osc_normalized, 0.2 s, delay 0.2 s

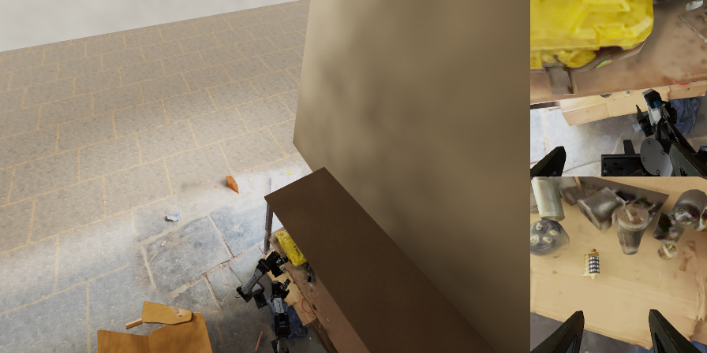R 217 166 78, 62 25 -74, 42 -91 5, 58. L 190 263 367, 49 -1 -87, -1 -100 0, 92. Camera -125 -211 2218, 24 55 -80, 92 -40 0

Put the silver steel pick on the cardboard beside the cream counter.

[-0.023, -0.288, 0.026, -0.010, 0.048, -0.035, -0.29, 0.062, -0.134, 0.032, -0.018, -0.105, -0.249, -0.67]
